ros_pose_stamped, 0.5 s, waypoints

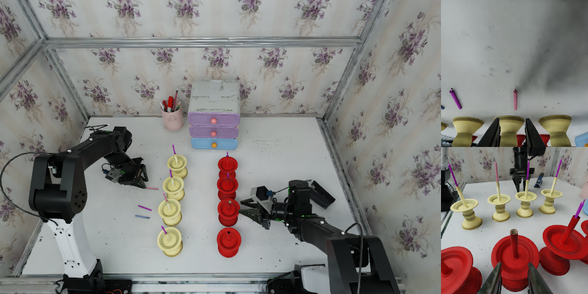R 225 -137 109, 25 93 -25, 96 -26 -2, 29. L 355 223 44, -5 -36 -93, 99 -11 -2, 27. Camera -139 -54 861, 63 -1 -77, -1 -100 1
right_pose: {position: {x: 0.2248, y: -0.1372, z: 0.1091}, orientation: {x: -0.632, y: -0.476, z: -0.482, w: 0.376}}
right_gripper: {position: 0.0289}
left_pose: {position: {x: 0.3548, y: 0.2234, z: 0.0437}, orientation: {x: 0.731, y: 0.657, z: -0.143, w: 0.118}}
left_gripper: {position: 0.0274}

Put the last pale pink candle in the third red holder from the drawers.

right_pose: {position: {x: 0.2247, y: -0.1373, z: 0.1090}, orientation: {x: -0.632, y: -0.476, z: -0.482, w: 0.377}}
right_gripper: {position: 0.0296}
left_pose: {position: {x: 0.3534, y: 0.2200, z: 0.0103}, orientation: {x: 0.730, y: 0.655, z: -0.151, w: 0.123}}
left_gripper: {position: 0.0284}
